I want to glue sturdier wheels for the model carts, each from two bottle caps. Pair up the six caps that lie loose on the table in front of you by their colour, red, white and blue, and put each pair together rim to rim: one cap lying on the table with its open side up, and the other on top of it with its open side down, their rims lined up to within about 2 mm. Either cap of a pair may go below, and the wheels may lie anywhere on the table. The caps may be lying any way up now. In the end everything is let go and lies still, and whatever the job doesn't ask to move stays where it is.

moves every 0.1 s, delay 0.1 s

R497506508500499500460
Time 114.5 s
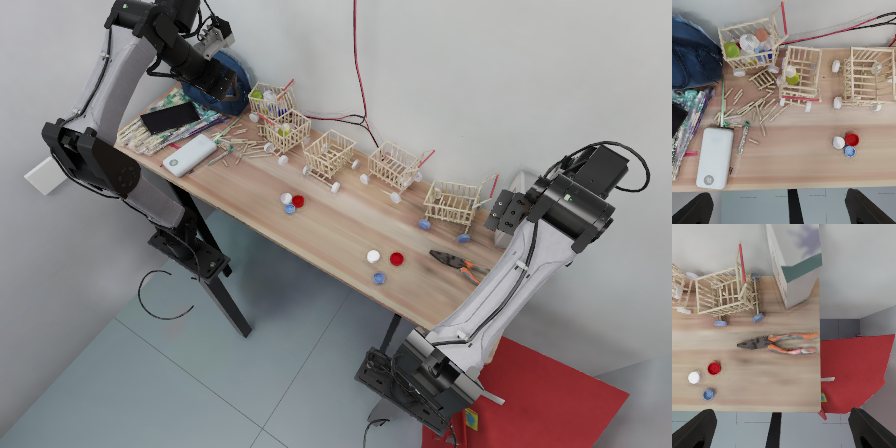C559 R587646333527585545584501446092 L437648429527589536584496446092

R493513516501497500460
R485526532502495499477
R480533544504494498500
R475535550506494497500
R475533552508496496500
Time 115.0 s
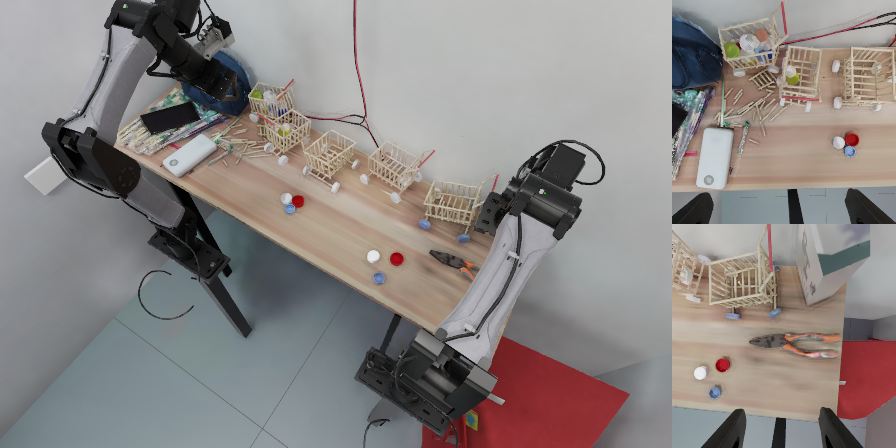C559 R580658343519587544589503455052 L437648429527589536584496446092

R471532549510497495500
R467532547511497496500
R463533541512498497500
R461531538512498497500
R457532532512498498500
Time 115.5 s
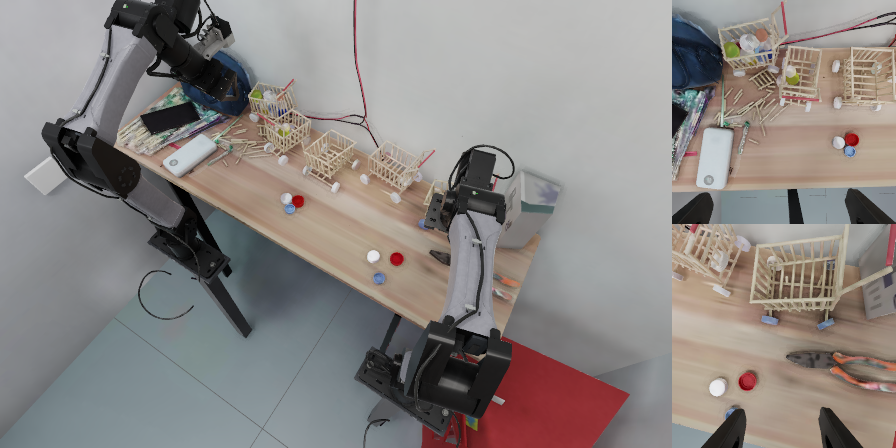C559 R562678358513587548594504467052 L437648429527589536584496446092

R455531529513498499500
R453534523512499500500
R452536518512499501500
R455535514511500501500
R459536510509500501500
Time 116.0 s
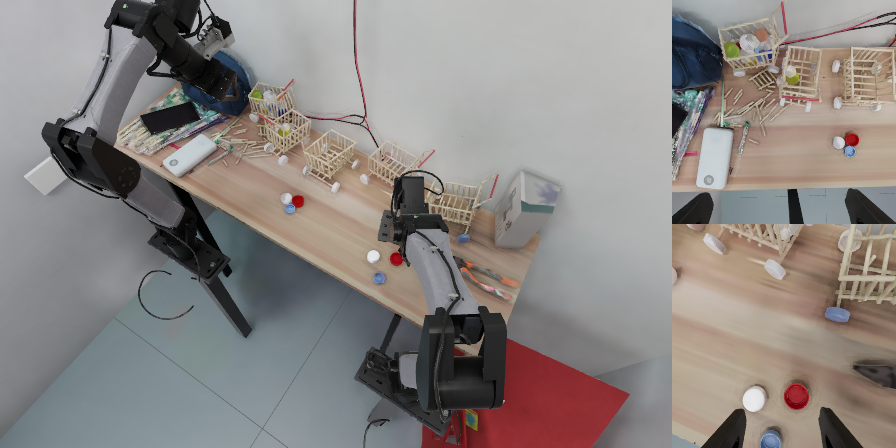C559 R538699362506583555597507479052 L437648429527589536584496446092

R469530509507502501500
R476526508506503501500
R488518509505504500500
R495514507503504499500
R500506507502504499500
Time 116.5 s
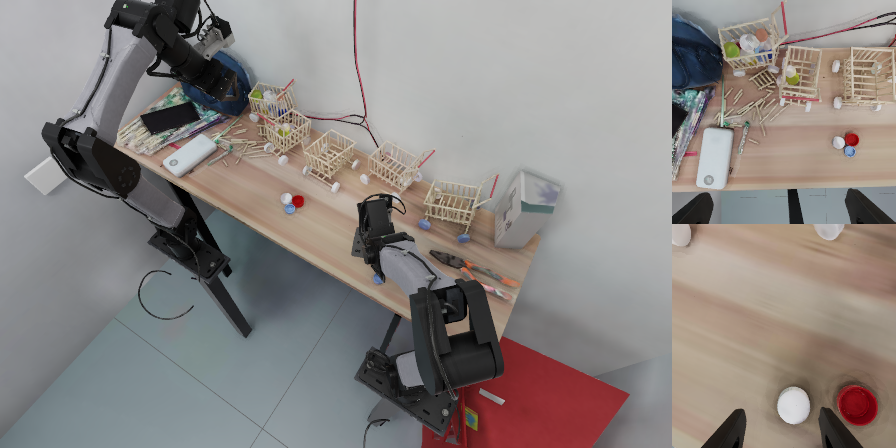C559 R528712362504583556598508480052 L437648429527589536584496446092

R501502505502503499500
R501500504502502499500
R501499503
R501500502
R502500502
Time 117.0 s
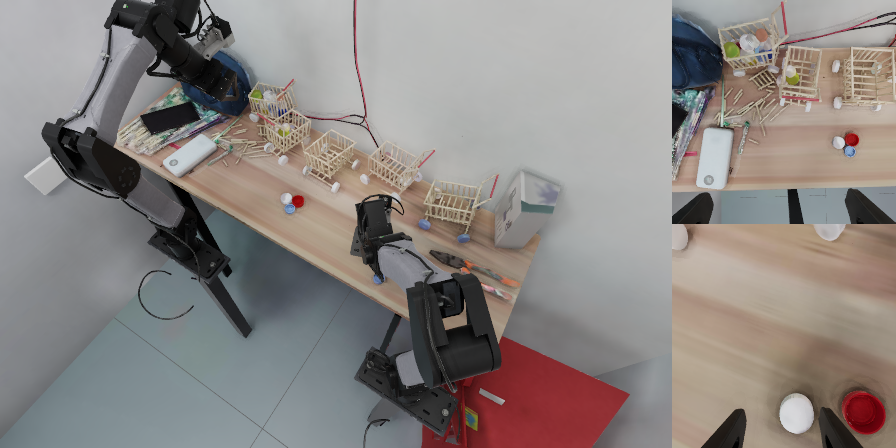C559 R528712363505582557597509479052 L437648429527589536584496446092

hold
hold
hold
hold
hold
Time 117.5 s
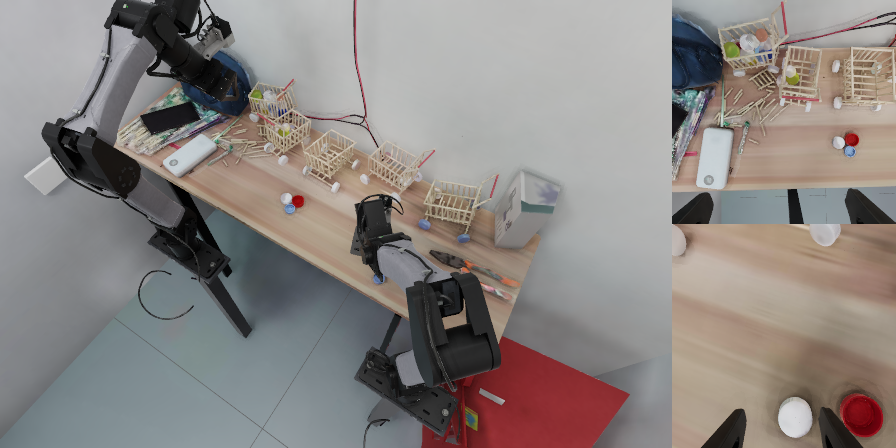C559 R528712363506582558597508478052 L437648429527589536584496446092

hold
R500510496496500499500
R501520492492500498500
R502528489489500497500
R502529488488500497500
R502523489491500498500
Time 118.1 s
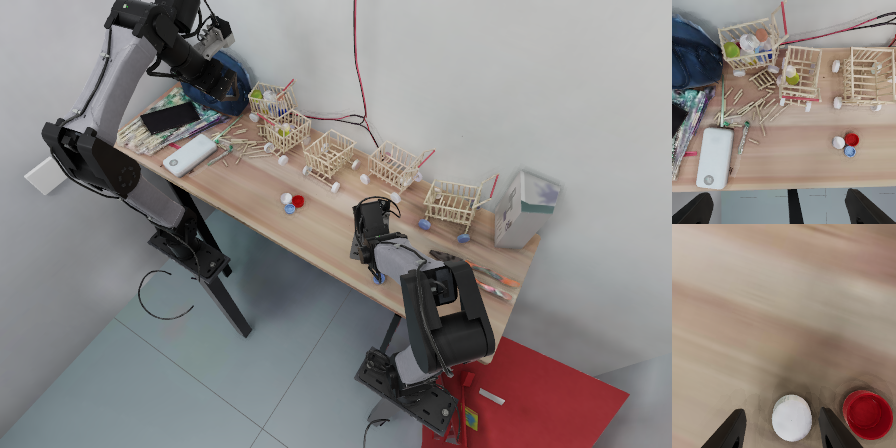C559 R529718362508586551597504478052 L437648429527589536584496446092

R502516491493500498500
R502508494496500499500
R501504496
R501502497
R501502497
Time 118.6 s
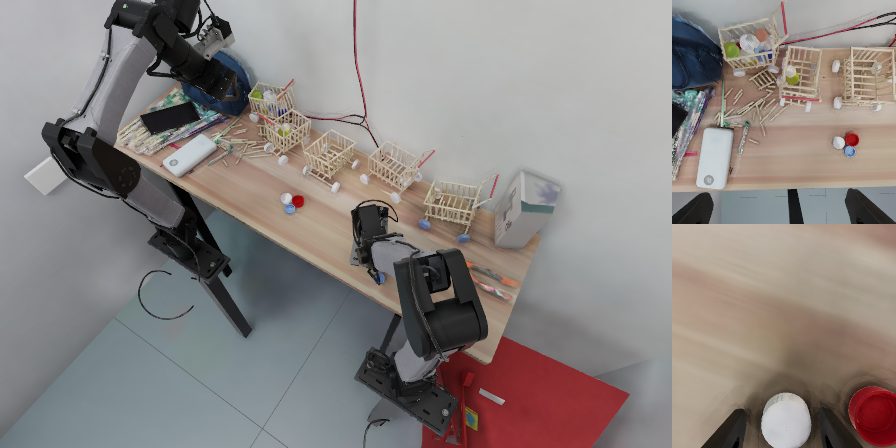C559 R529723360510588546597501477051 L437648429527589536584496446092

R501502497
R501501497
R501501497
R501501497
R501501497
R501501497
R501501497
R501501497
R501501497
R501501498
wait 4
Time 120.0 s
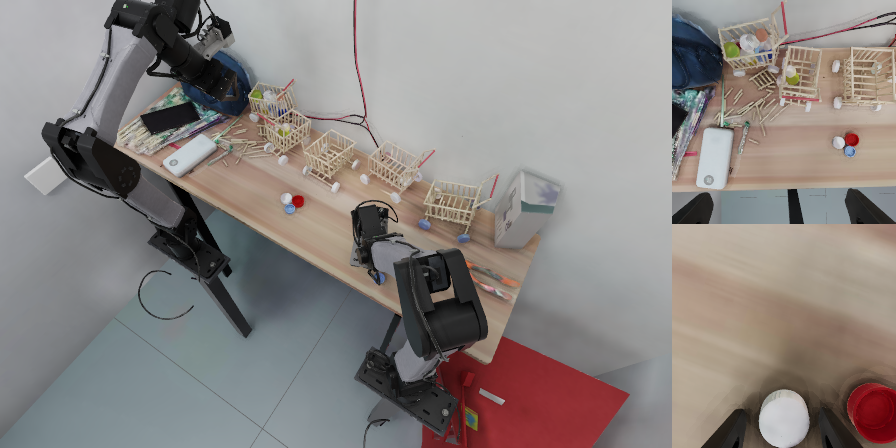C559 R529723359510589545597500477051 L437648429527589536584496446092

R500500500500500500472 L509502506502500498480
R500500500500500500472 L517505513504500496480
R500500500500500500485 L536509524507499491489
R500500500500500500492 L552511533510498486500
R499489504504500501492 L567511537512498481500
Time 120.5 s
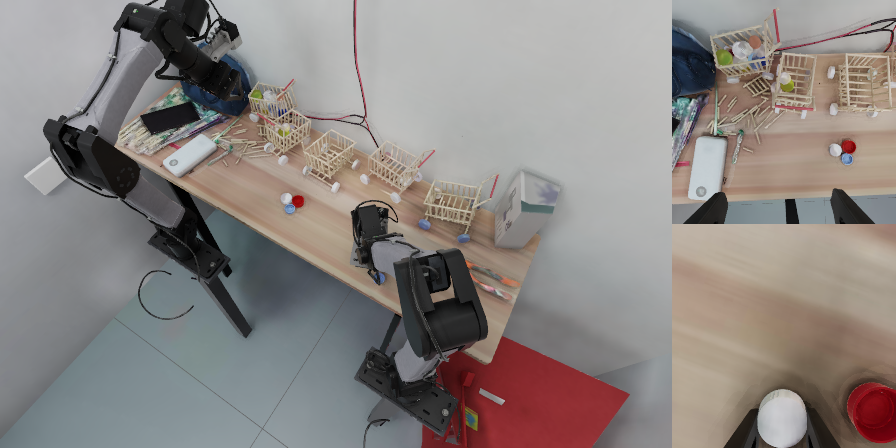C559 R529723359510589545597500477032 L443652431531588537583494445072

R498478508508500502492 L574509538514497477500
R494464512511505511490 L579505532514496473500
R490453515513509519490 L582501526514496470500
R486454516509515529490 L583496516512497467500
R484457517505518535490 L584493508511498465500
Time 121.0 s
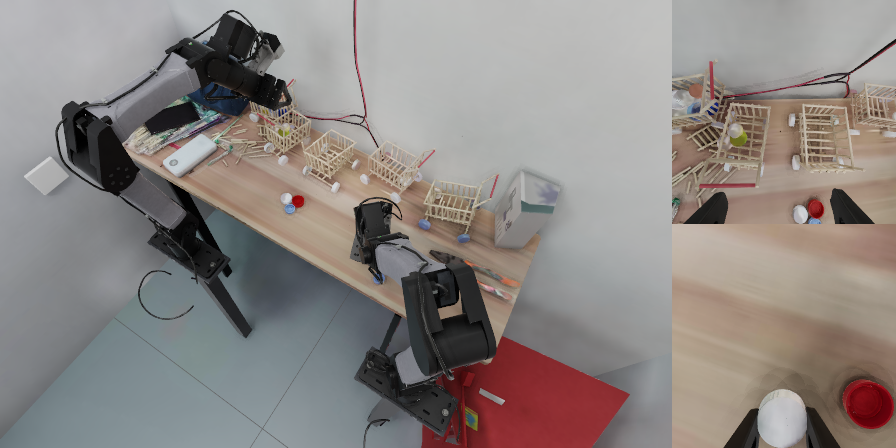C559 R528715360504586551595513471032 L473663437553573544578478442072

R481458519501520539490 L581490496508499463500
R479457518500520541490 L579487486506500460500
R479454517498519542490 L572483474503502458500
R480452515497519543490 L567480465501503457500
R482448515496519543490 L556475455498505455500
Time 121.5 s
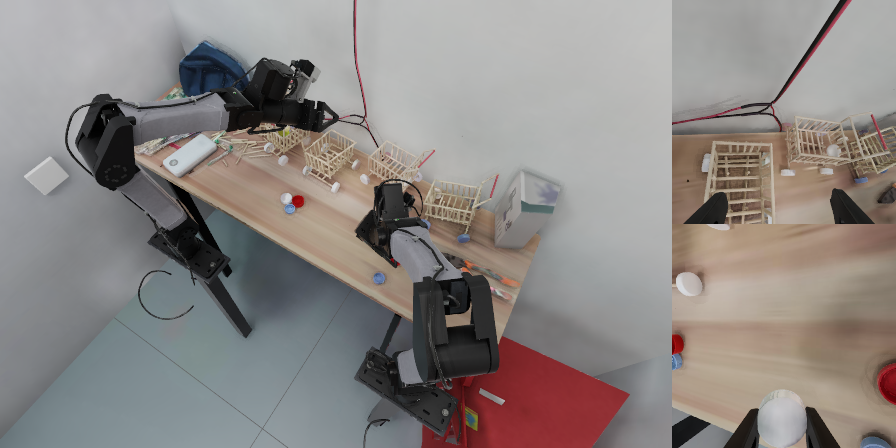C559 R525705365482585550569547446032 L500670426578548540562452438072

R482447513495518544490 L548470447495506454500
R483444512494517544490 L533466441492508454500
R484443511493516544490 L524462436489510454500
R486440511491515544490 L510460438487511456500
R487439511490514544490 L500459440486512459500
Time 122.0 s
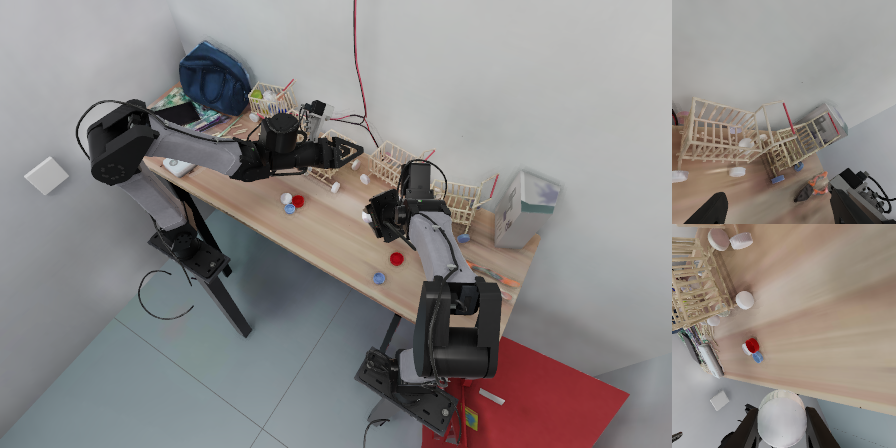C559 R522692369460576551530563428032 L513672402595518525530427439072

R489438510488512544490 L492458451487510464500
R490439508487511545490 L488459460488509468500
R491439506487508544490 L488464473490506474500
R491438506487506543490 L488471482492504479500
R482447507492499535490 L491477491495502485500
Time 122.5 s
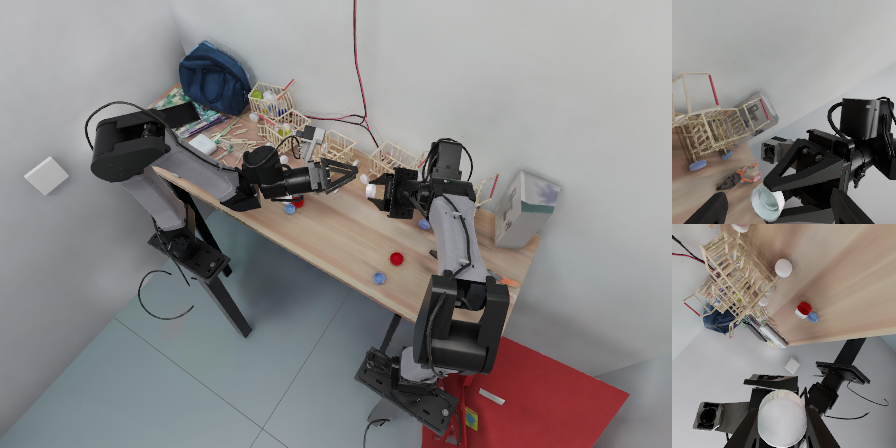C559 R521672374436558551481553417032 L511665383599488510495413450072

R472456509497493527490 L494481497497500489500
R469468506501490518490 L496485500499500492500
R470474506505489512490 L497489500500499494500
R478475505508492508490 L498492500500499495500
R487475506509494506490 L498493500500499496500
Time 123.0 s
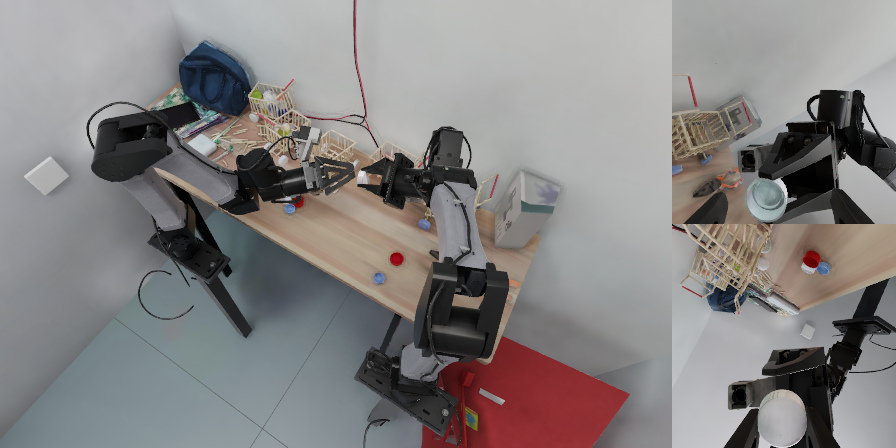C559 R514667375424548544475541412032 L510662382598482510488413452072

R492476506509496505490 L498495499
R493478505509496505490 L499497499
R493478505509496504490
R493479504508495504490
R494481503507496504490
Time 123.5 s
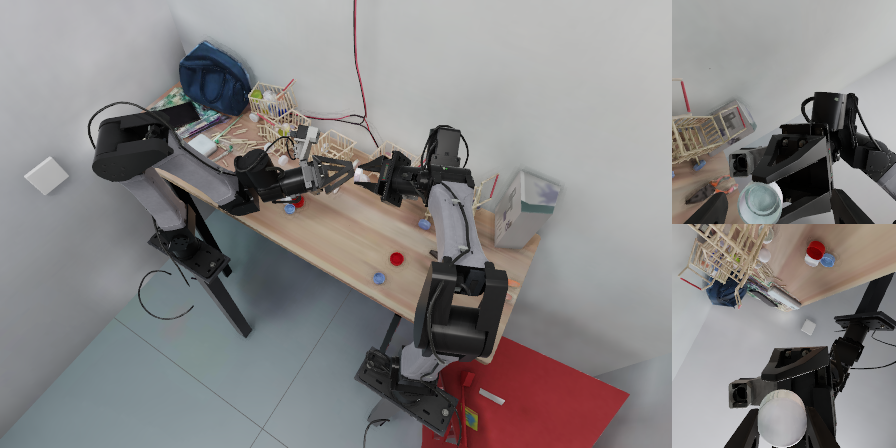C559 R514665376423545545475543413032 L509660382597479510486413452072

R495485503505497503490
R497493501503498501490
R499497500
hold
hold
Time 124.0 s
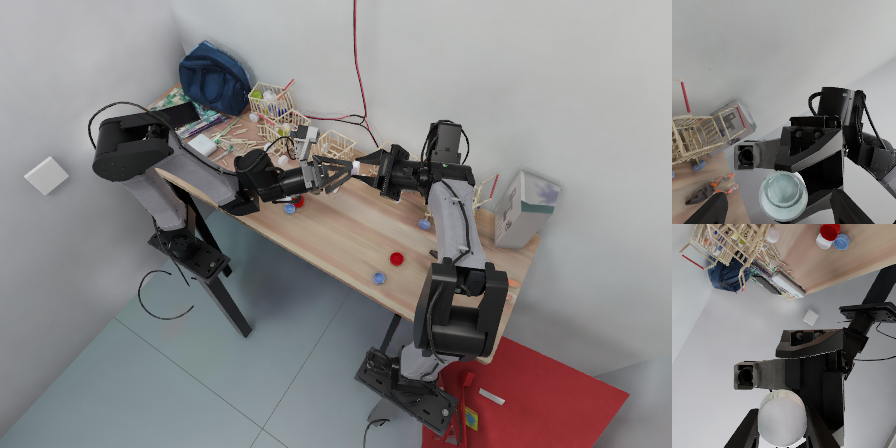C559 R512661377420541544477547415032 L509661382597479510486413452072

R501502500
R501502500
R501502500
R501502500
R501502500
R501502500
R501502500
R496503501500499500490
R491504502501498500490
R492503502
R494502502
R499501502
R500501502
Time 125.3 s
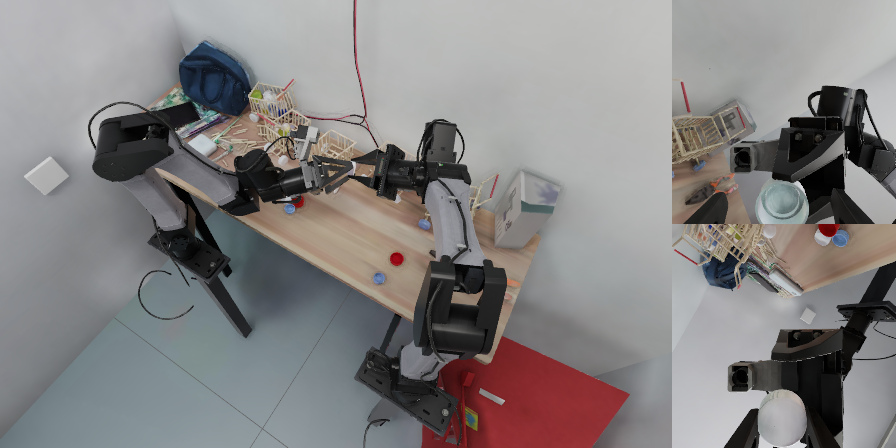C559 R510661377419541543479547415032 L509661382597479510486413452072

R500501502
R500501502
R500502502
R499502501
R499503500
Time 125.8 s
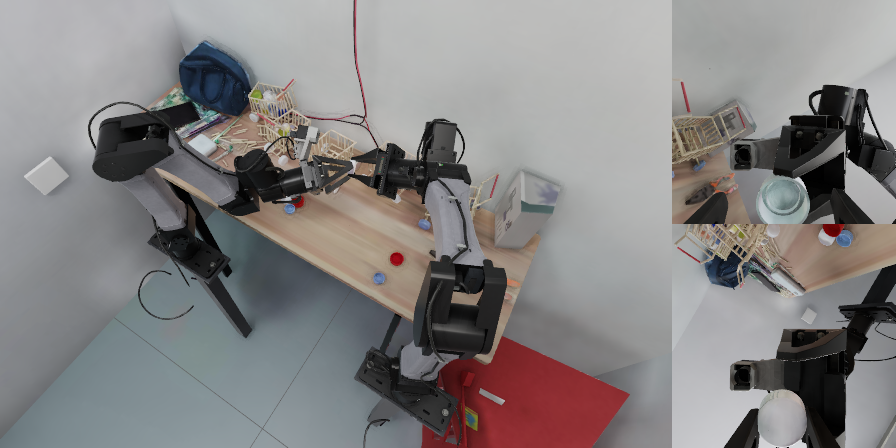C559 R511661378419540544479549416032 L509661382597479510486413452072

R499503499
R500504499
R500504499
R500504499
R500504499 L500501500500500500460
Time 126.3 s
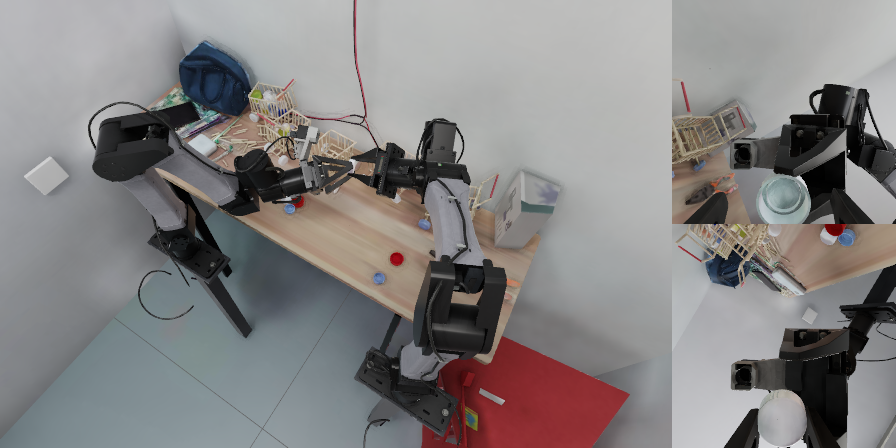C559 R510661378419540544479549416032 L509661382597479510486413452072

R500503499 L500501500500500500460
L500500500500500500472
L499500501500500500491
L499500501500500500493
L499500501500500500493
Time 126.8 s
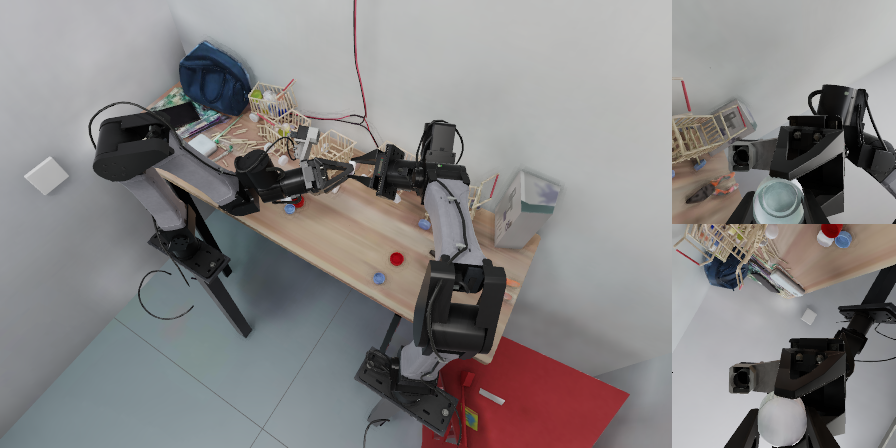C559 R510662378420541543478548415032 L509661382597479510486413452031

L499500501500500500493
R500499500500499500529
R500499500500499500529
R500499500500500500520
hold
R508498497498502500500
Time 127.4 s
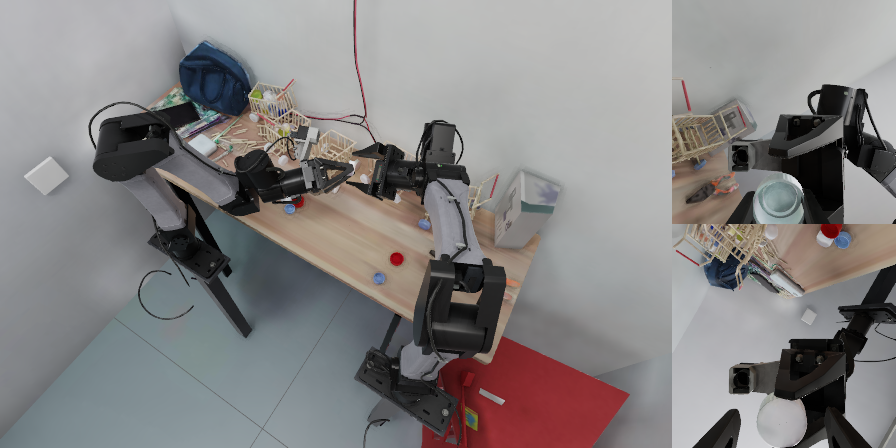C559 R510662378420541543478548415059 L509661382597479510487413452031

R516498495495504500500
R528498490491509501500
R539496485489512502500
R539493482489513502500 L499506502502499504490
R533490479490511502500 L498514505504497509490
R521490480493508502500 L501532508509495519490
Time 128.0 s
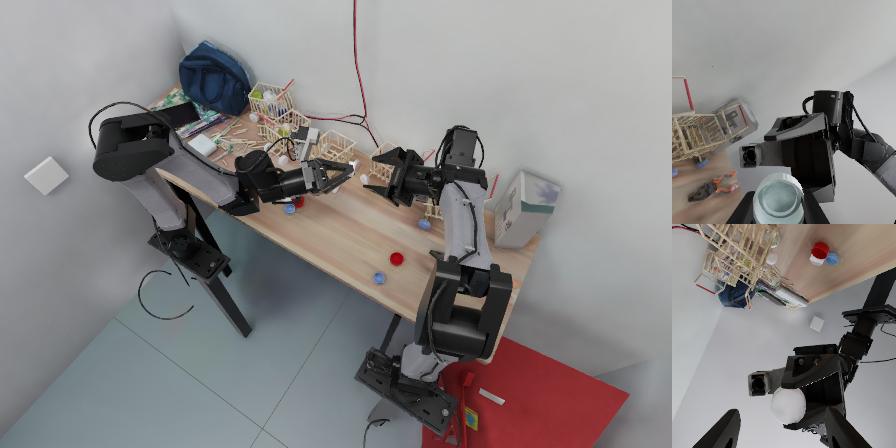C559 R521663376424544548467538413059 L509662382598481510488413452031

R515491483494506502500 L504543512515494527490
R508492487496504501500 L504554513519494534490
R505493490497502501500 L503559515521495538504
R503493491 L498554515522497539500
R503492492 L494550514522500538490
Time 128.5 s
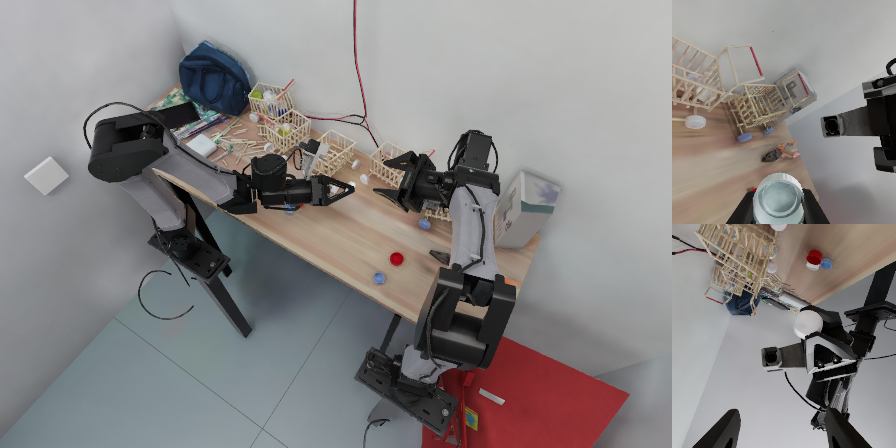C559 R525663373426546549462532413059 L510685383597522513526425439031

R503491494 L486549513522502539490
R503491494 L480549512522505539490
R503491495 L475545510520507538490
R502491497 L472541510518508537504
R501494499 L471536508516509535500
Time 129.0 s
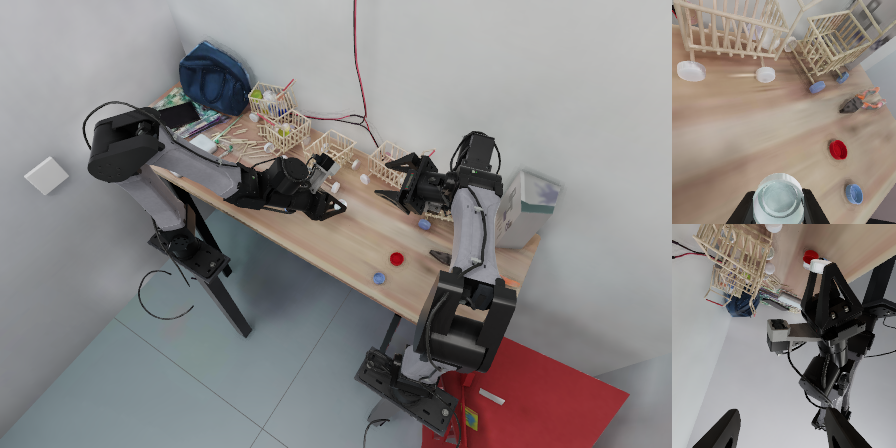C559 R526661371426547549461531413059 L504702384580558515547454425031

R500497500 L470533508514509533490
L470531507512509531490
L471529506510509529490
L474525506508508525490
L477522506507507522504
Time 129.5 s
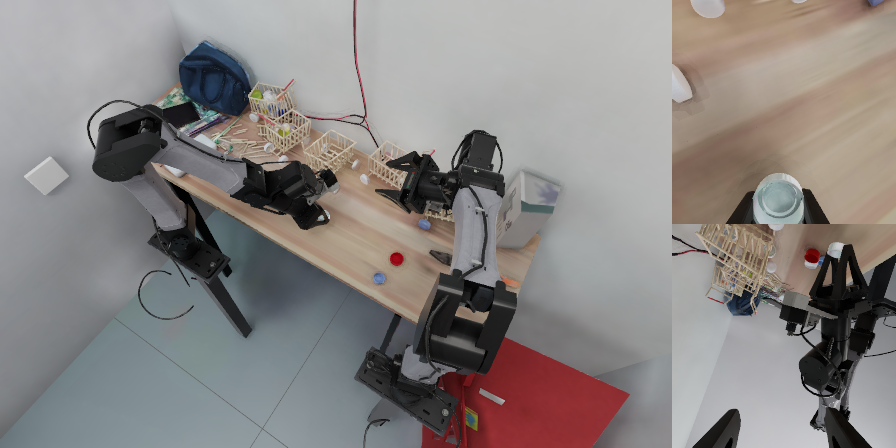C559 R526660371427546550461531413059 L493715384555582515550482415031

L481519506505505519490
L485517506504504516493
L491512506503503512493
L494509506503502509493
L498504507503501505490
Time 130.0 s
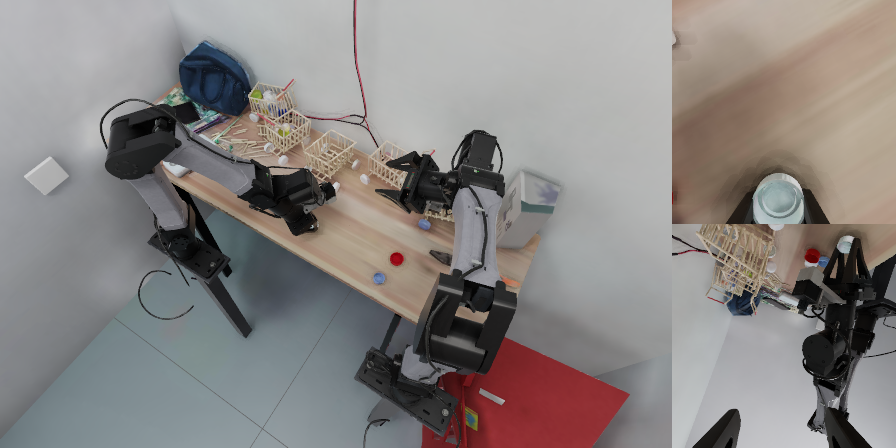C559 R526660371427546550461532413059 L486723383538591513547493412031

L501500507503500503490
L501500507503500503490
L501500507503500503490
L501500507503500503504
L501500507503500503500
L500500506502500503490
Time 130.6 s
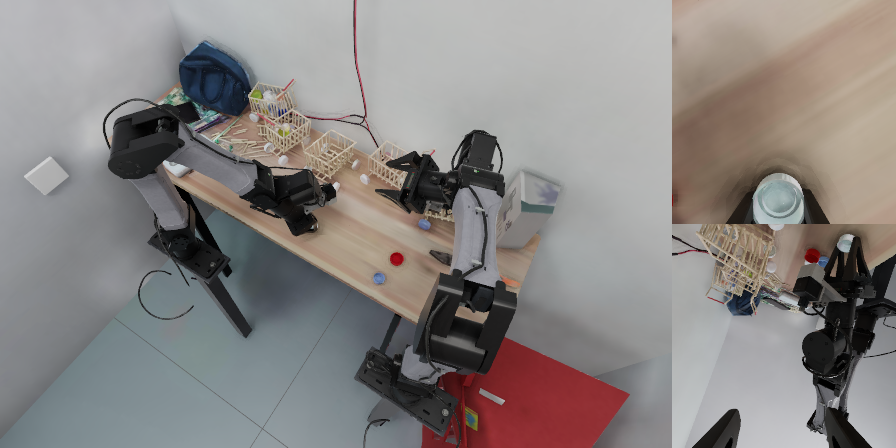C559 R526660371427546550461532413059 L487723384537592514546495411031

L499500504
L499500502
hold
hold
hold
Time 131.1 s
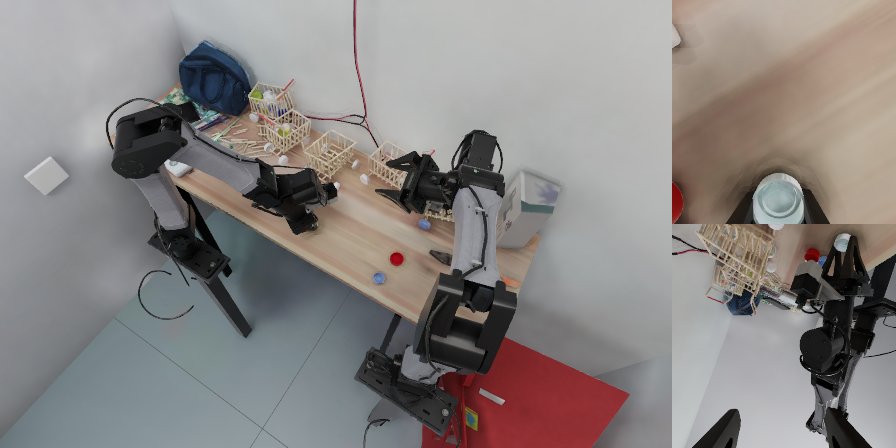C559 R526660371427546550461532413059 L486723385534593516546498411031

L501499500500500499504
L501499500500500499522
L501499500500500499521
L501499500500500499513
hold
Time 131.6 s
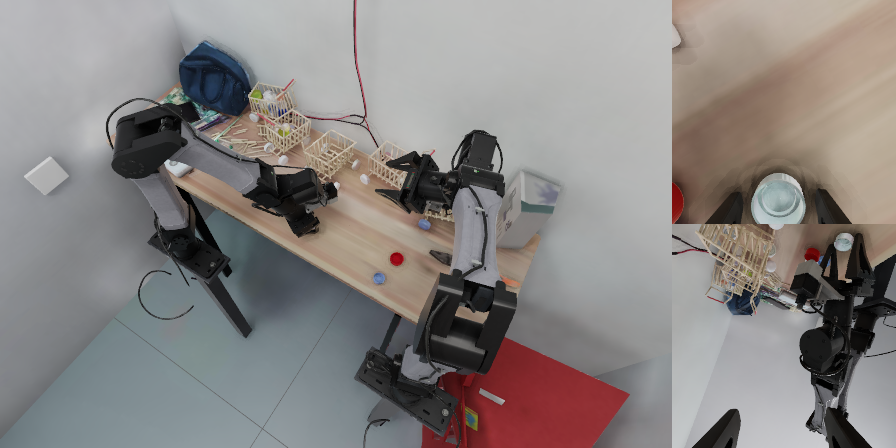C559 R526660371426546550461532413059 L486723385534593516546498411051

L505487501501500495500
L508476501501500491500
L506464507501491487500
L502455513501483483500
L489466519499472487495
L477482523496463491495
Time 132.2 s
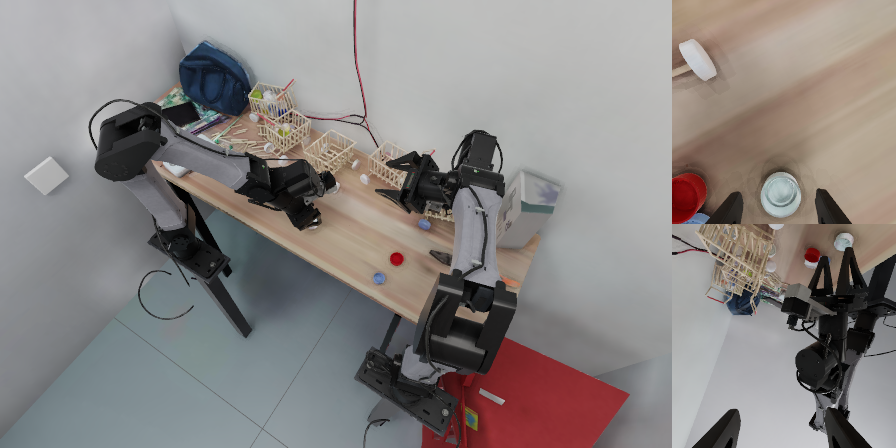C559 R526660371426546550461532413059 L488712388545586522555492417049

L467499523494460496500
L462507522494459498500
L463510518495463499500
L466511515496467499500
L472512510498475501500
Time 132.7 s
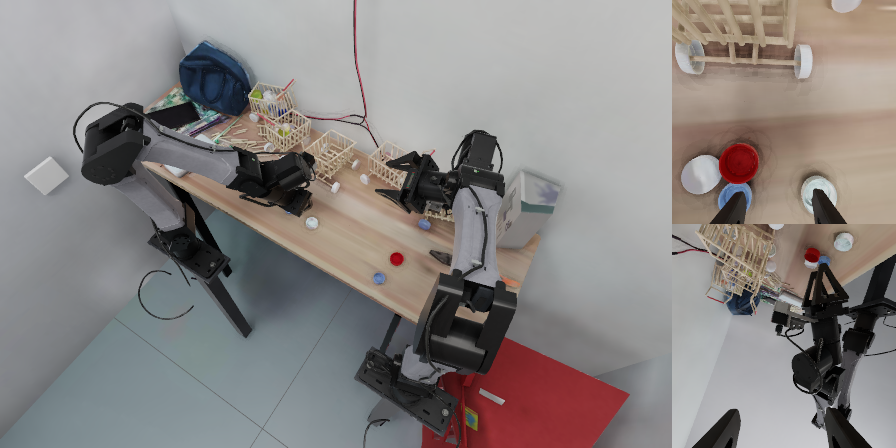C559 R526660371426546550461532413059 L479712396535587535584487448047

L477514506498482503500
L483512503499489503500
L486511501499493503500
L487509500500495503500
L488508500500496502500
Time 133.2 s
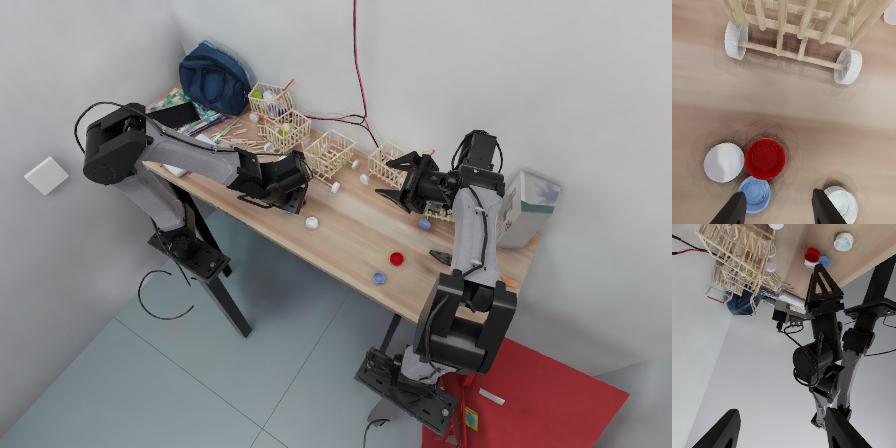C559 R526660371426546550461532413059 L476714398531587538590487458047

L488509500500496503500
L489509499499497503500
L492506499500497502500
L495504500
L496503500
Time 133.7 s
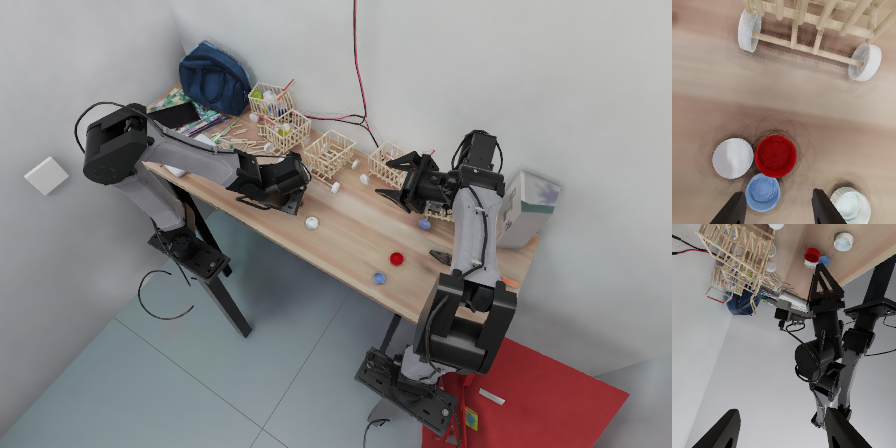C559 R526660371426546550461532413059 L474715398528588539591488461047

L498501499
hold
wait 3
L499506499499501502500
L498513498498501505500
L496518497498501507500
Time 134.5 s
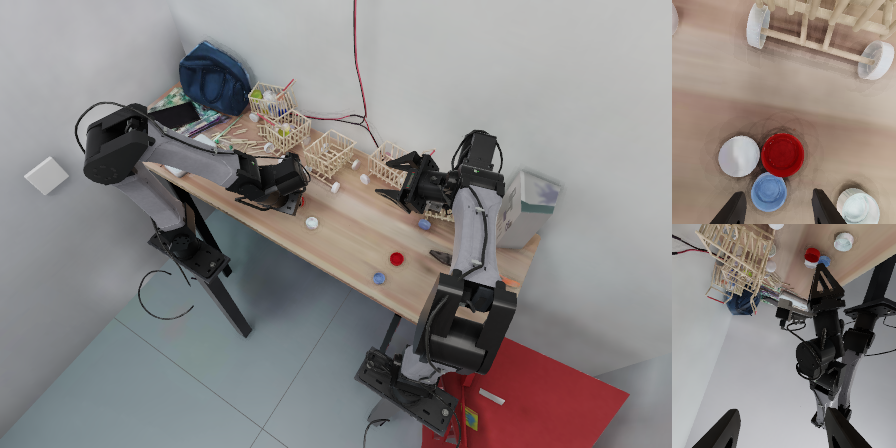C559 R526660371426546550461532413059 L473717398526588539592490463047

L496519497498501507500
L497513498498501505500
L499510499499501503500
L501505499
L502502499
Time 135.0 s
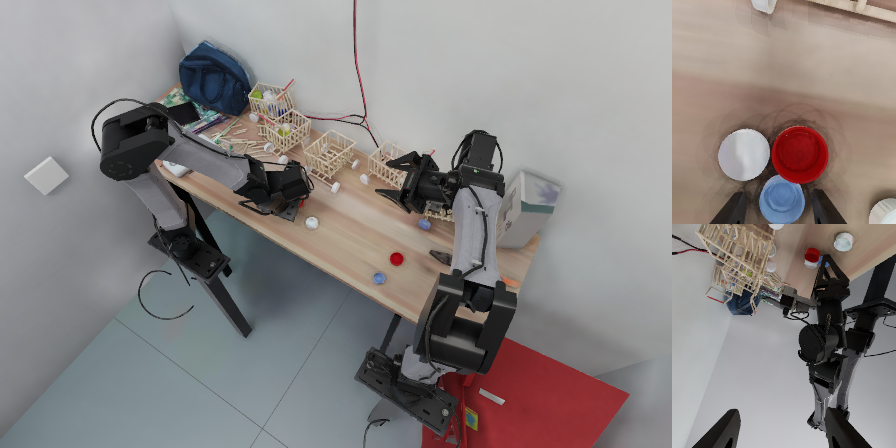C559 R526660371426546550461532413059 L470723397517591537593498463047

L503500499
L503500500
L503500500
L503500500
L503500499
L503500500
L503500500
L502500500
L502500500
L502500499
hold
L501500499499501500473
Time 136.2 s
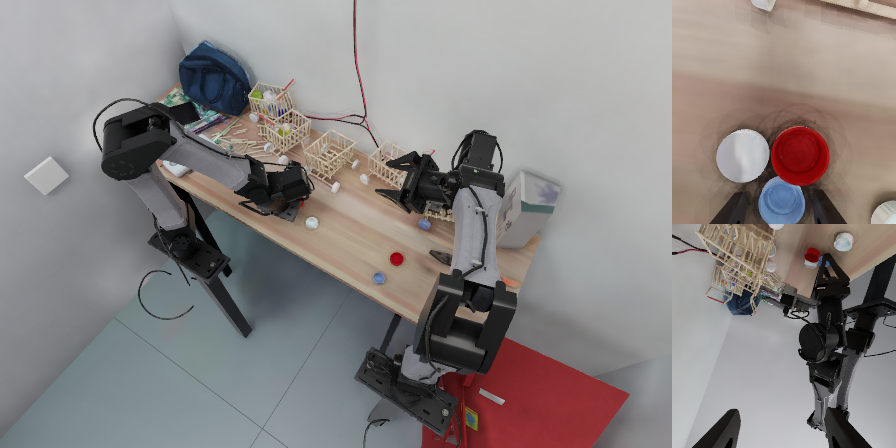C559 R526660371426546550461532413059 L471723397518591537593497463047

L501500499499501500473
L501501499499501500486
L501501499499500500493
L506489500500500495493
L510477501502500490493
L529463499503499478490
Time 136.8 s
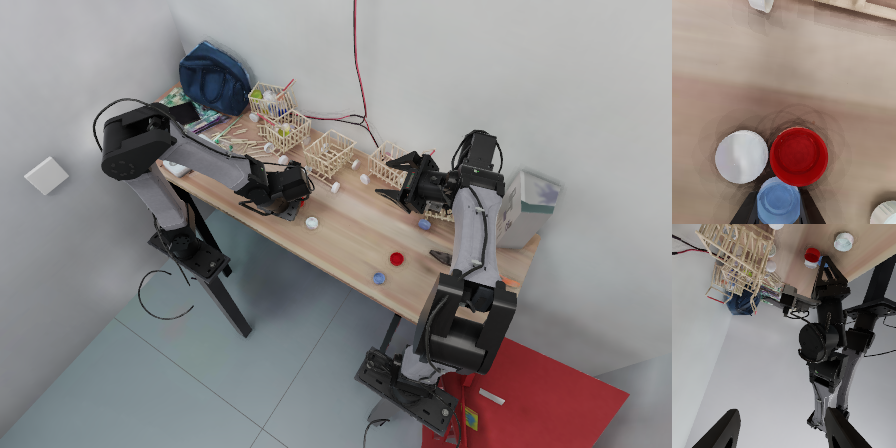C559 R526660371426546550461532413059 L471723397518591537593497462027

L545452497503498467490
L561456490500497459490
L569462484497495455490
L571463477492495452490
L573459473489495450490
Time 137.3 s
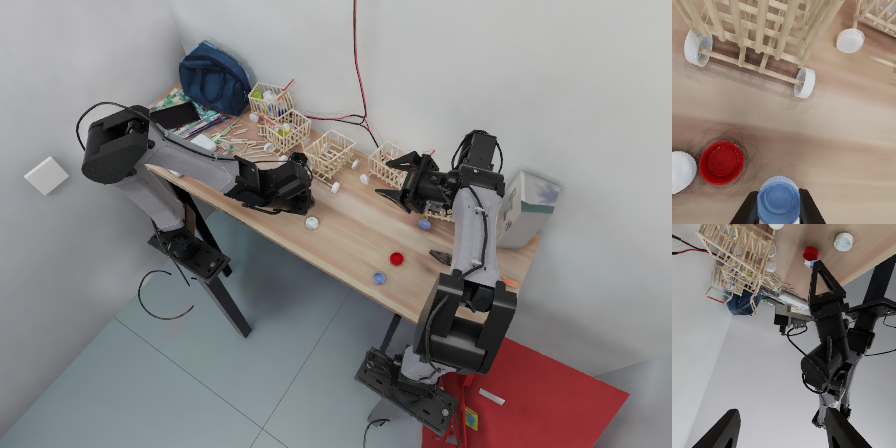C559 R526660371426546550461532413059 L487711394549577540586465462027

L568455469485496449490
L564450466483498448490
L555444463480500448490
L549439460478501449490
R501509497495500502512 L539436459476503451490
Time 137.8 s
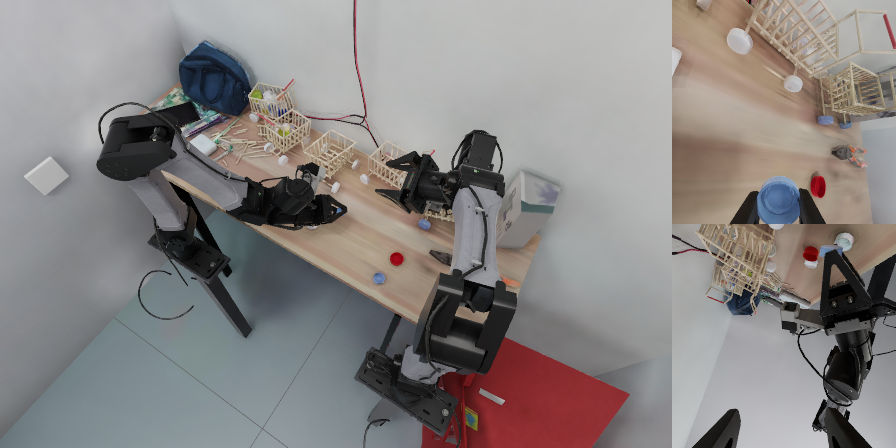C559 R526660371426546550461532413059 L507702382582548532557423471027

R502519493491500503512 L531435459475505452490
R503536484481499508507 L520441466476505458490
R502552476473498512500 L513445471478505463490
R495560471468496515500 L507452478482505470490
R487557467467494517500 L504459483486504476490
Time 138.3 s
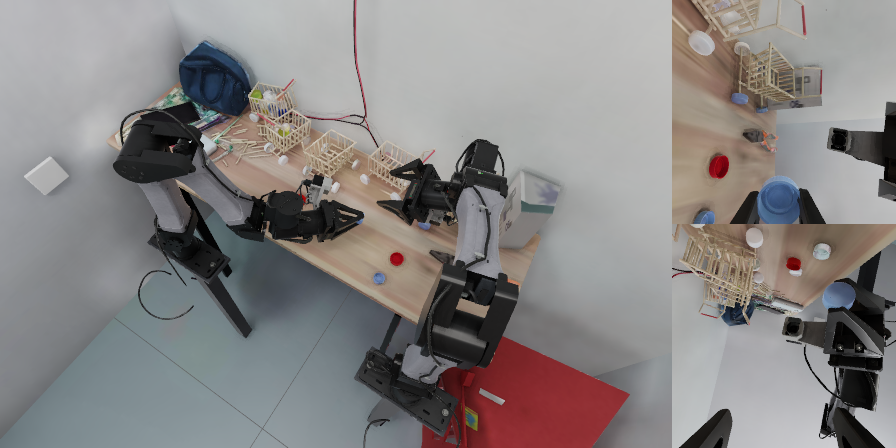C559 R528668368424549543459516410071 L516689369597515521517402490027

R475537476480490512500 L502470490490503483490
R467521486492487507500 L501478493493502488490
R469510494500487503500 L501484496495502491490
R471507497502488502500 L500487496496502493490
R484508499501493501500 L500489496497502494490
